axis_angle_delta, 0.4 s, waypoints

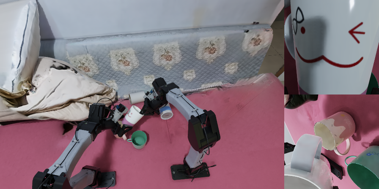R 284 -17 209, -15 76 -64, -15 -65 -74, 6. L 246 67 202, 27 -75 -60, -85 -47 21, 91. Camera -103 -8 952, 57 -3 -82, -9 -100 -3

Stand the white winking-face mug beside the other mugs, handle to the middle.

right position: -0.1 0.1 0.1; rotation: 0.94 0.30 0.17 0.6; gripper: 0.0
left position: -0.5 4.6 4.4; rotation: -0.01 -0.87 0.50 4.1; gripper: 9.2
